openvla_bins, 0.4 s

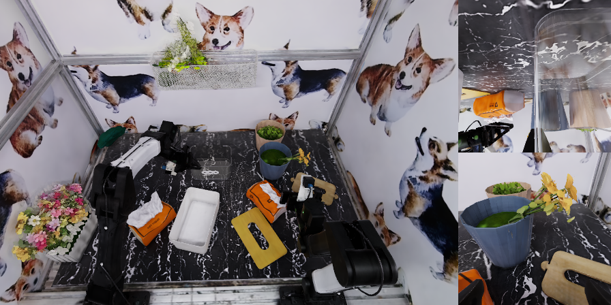R 255 128 895, 3 -61 79, 100 5 0, 93. L -126 59 975, 70 43 57, -1 -80 61, 3. Camera 882, -1 -65 -76

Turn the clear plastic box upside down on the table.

128 128 128 128 128 128 255 133 102 139 203 145 163 0
